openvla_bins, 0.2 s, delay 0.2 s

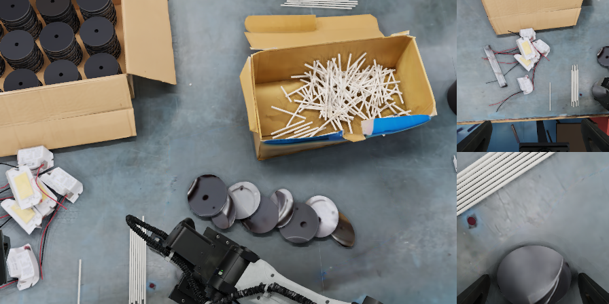R -57 216 1041, -29 17 94, 47 -83 29, 91. L -347 126 762, -1 -12 99, 100 -5 0, 94. Camera 1071, 0 -33 -94

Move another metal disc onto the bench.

130 116 124 127 133 126 248 128 128 128 128 128 128 255
